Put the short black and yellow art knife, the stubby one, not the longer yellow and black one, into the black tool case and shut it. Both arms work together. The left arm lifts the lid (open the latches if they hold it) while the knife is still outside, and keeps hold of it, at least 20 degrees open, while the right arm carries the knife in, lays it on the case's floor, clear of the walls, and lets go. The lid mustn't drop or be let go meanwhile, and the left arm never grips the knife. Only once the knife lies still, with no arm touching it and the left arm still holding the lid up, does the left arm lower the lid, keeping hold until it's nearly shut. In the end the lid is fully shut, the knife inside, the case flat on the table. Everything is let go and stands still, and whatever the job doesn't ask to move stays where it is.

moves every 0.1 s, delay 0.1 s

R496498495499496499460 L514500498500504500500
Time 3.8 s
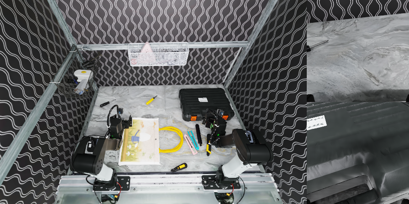C552 R600714380524542588595510470093 L442703383501534594599509495093

R492497490498491497460 L528499497500508499500
R489496484497487496470 L541499495499512499500
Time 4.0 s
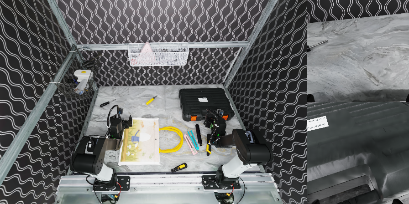C552 R600713379523541588595510471064 L443703383503534594599509494093

R486496482496484495490 L545499494499513499500
R486494483496483495494 L545498494499513499500
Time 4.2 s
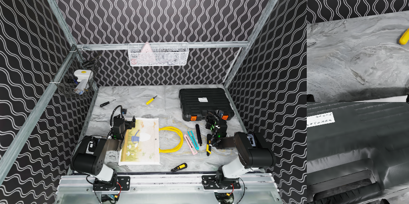C552 R598713377518542589597508476047 L450703382509534593599509487093

R489496488497486496500 L532496497500509498500
R488499487496486496500 L532494499500509498500
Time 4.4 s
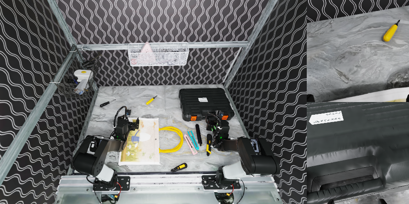C552 R597711375513542590598506483044 L458704380516536592597509480093

R487501484495485495500 L536493500501510497500
R485500481495483495500 L544492500501512497500
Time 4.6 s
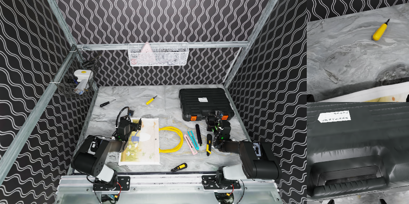C552 R595710373508544590599504489044 L462704380520536591596509475093

R488499485497487496500 L536494500500510498500
R487501485496486496500 L535496501500510498500
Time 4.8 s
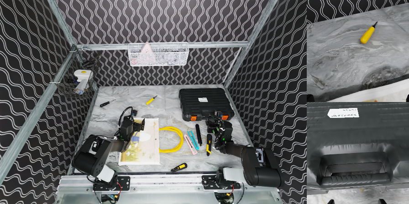C552 R594709371503544590600502496044 L469703379527535590595508469093

R486503483495485496500 L538497501499510498500
R485500480495483495500 L545499501499512498500
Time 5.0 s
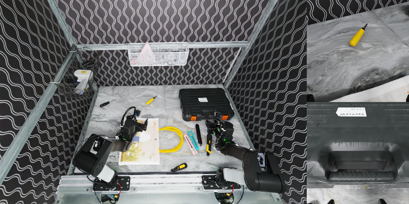C552 R593709369498545589600500502044 L474703379531535588593508464093

R487500484496486496500 L537498500499510498500
R486502483495485496500 L535499501499509498500
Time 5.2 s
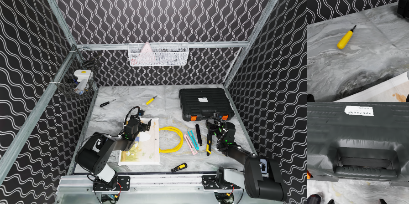C552 R591707367494546589600498508044 L481703379537535586590507458093

R485505482494485496500 L537499501499509498500
R485502480495483496500 L545500502499511498500
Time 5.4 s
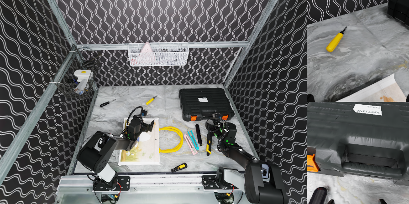C552 R590707365489548587599496515044 L486703378541536584589507454093

R487499485497486497500 L537499501499510498500
R487500485496485497500 L536500502499509498500
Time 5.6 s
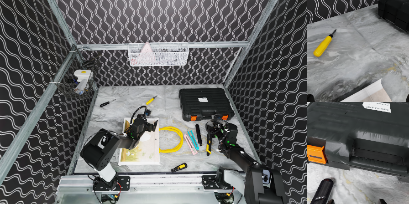C552 R588707362484550585598495521044 L493703378546536581586506449093

R485499484496484496500 L538501502499509498500
R484495483497483496500 L546502503499511498500
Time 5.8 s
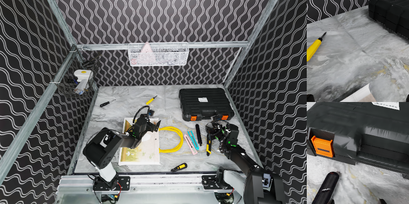C552 R587708359480552583596494527044 L498704379550536579583505445093

R487491488499486497500 L538501501499509498500
R487491488499485497500 L537501502499509498500
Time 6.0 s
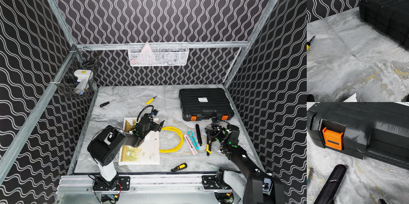C552 R585708357475554580594493534044 L505704379554535576580505440093

R486493487498484496500 L538502504499509498500
R485492484498482496500 L546504505499510499500
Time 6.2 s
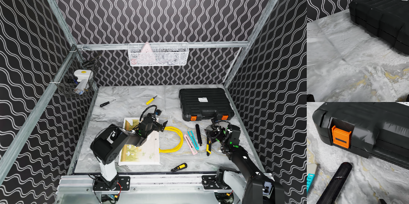C552 R584707355472556578592492539044 L510704379558535574578504437093

R487492488499485497500 L536504502499509499500
R487493487498485497500 L537505501498509499500
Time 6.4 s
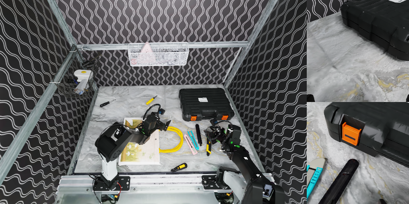C552 R582707353467557575588490546044 L517705380562535571574504433093

R486494485498484497500 L538505503498509499500
R485492482498483496500 L546506506499510499500
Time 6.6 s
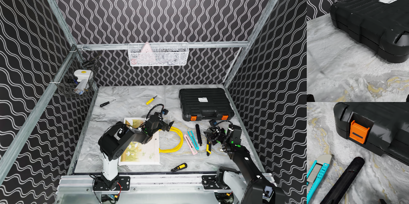C552 R581707351464559572585490551044 L522706380565535568572503430093

R488492486499486498500 L536506503499508500500
R486493485499485498500 L536507500499509500500
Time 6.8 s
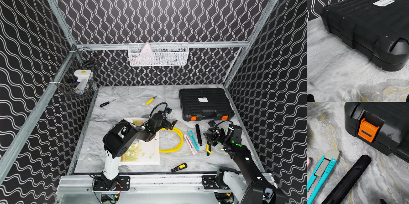C552 R579706349460561569581488557044 L529706382568534565569502427093

R486494484498484498500 L538508502498509500500
R484493482498482497500 L546508504499511500500
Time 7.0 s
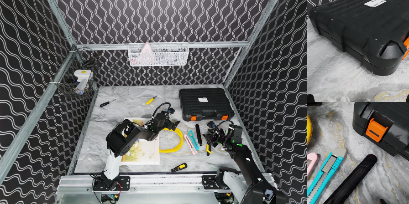C552 R578706347457563565577488562044 L534707382570534562566501425093

R487493486499486498500 L536507502499509500500
R484494481498483498500 L521506498499506501500
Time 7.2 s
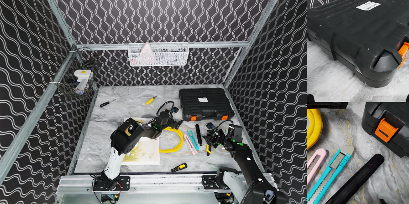C552 R577706345454564562573487568044 L541707383573534559562501422093

R481495476496479497500 L508506498499503501500
R478494471496475496500 L504504500
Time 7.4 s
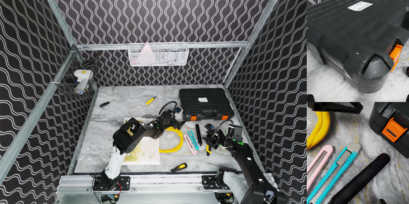C552 R576706342452566558568487572044 L544708382575534556560500420093

R475495469495472495500 L504503501
R473498465494471495500 L504503501
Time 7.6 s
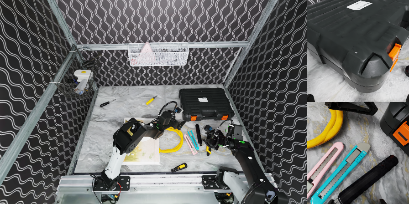C552 R574705340449569551559485579044 L544708382575534556560500420093

R474499463494471496500 L504503501
R476498463494472496500 L503502501
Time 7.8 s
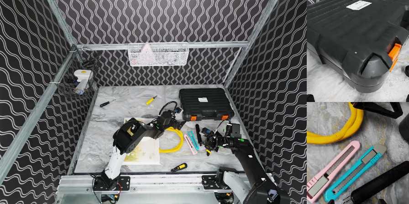C552 R570706335445572542547486587044 L544709382575535556560500420093

R477498464494473496500 L502501501
R477497464493473495500
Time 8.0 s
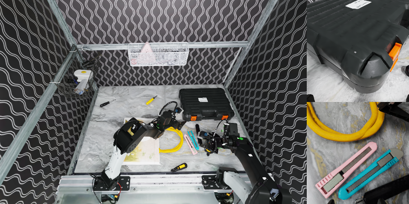C552 R567706331442575532535487593044 L544709382576535556559500419093

R479498464493473494500
R482499465493474493500
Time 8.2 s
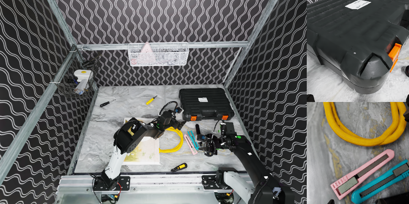C552 R563706326440577522521488597044 L544709382576535555559500419093

R484500465493475493500
R491499474494483495500
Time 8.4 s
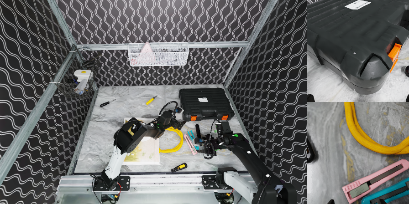C552 R560706322440579512506490599044 L545709382576535555559500419093

R492499476495485495500
R493498478495486495500
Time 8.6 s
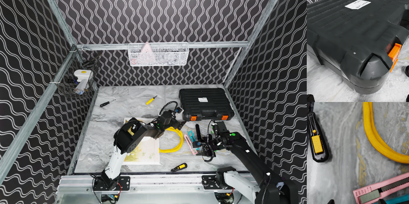C552 R558706319441581505497492600044 L545709382576535555559500419093

R491498477495485495500
R495497483495490496500
